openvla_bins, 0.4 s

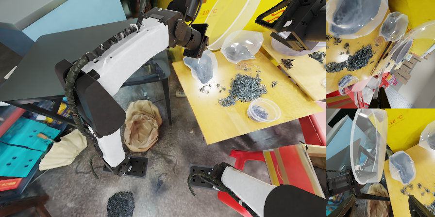R 271 -210 270, -27 -55 79, 90 15 41, 76. L 172 -246 423, 75 -14 65, 22 -87 -44, 3. Camera 548, -11 -44 -89

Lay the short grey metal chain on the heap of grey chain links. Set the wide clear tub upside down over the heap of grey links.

123 113 119 129 128 128 208 128 128 127 128 128 127 2
